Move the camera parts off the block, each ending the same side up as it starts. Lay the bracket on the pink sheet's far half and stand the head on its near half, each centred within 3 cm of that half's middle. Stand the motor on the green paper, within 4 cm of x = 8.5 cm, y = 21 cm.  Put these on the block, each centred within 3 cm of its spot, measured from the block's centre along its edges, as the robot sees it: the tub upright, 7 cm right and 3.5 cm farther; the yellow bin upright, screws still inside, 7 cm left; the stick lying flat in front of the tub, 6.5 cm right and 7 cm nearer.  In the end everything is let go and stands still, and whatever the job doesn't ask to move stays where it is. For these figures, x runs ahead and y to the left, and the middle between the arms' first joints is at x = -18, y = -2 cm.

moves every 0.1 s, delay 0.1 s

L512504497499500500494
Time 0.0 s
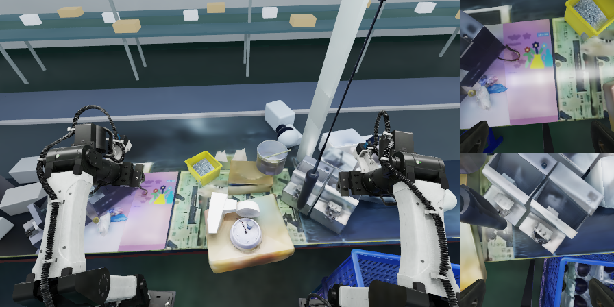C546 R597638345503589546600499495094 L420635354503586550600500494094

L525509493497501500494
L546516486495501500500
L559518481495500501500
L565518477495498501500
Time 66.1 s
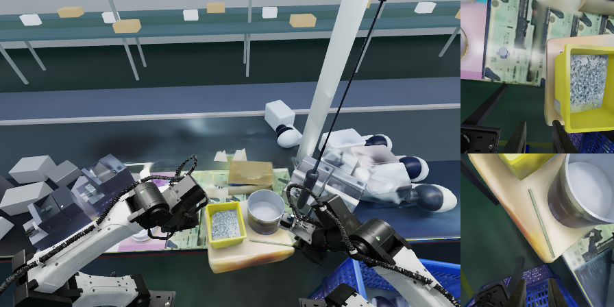C546 R549661313460586531547491588021 L469655327509592539598484515024

hold
hold
hold
hold
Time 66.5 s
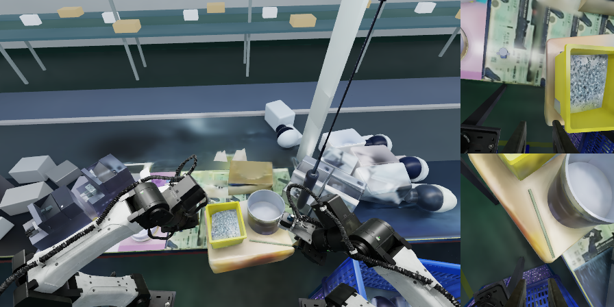C546 R549661313460586531547491588021 L469655327509592539598484515024

hold
hold
hold
hold
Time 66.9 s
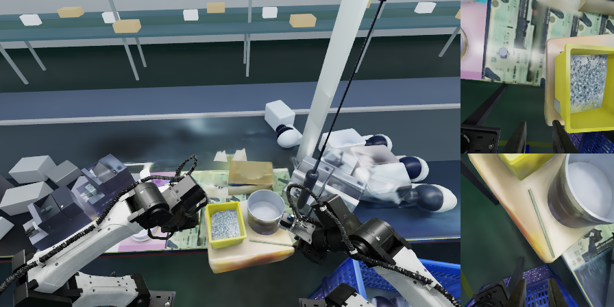C546 R549661313460586531547491588021 L469655327509592539598484515024

done
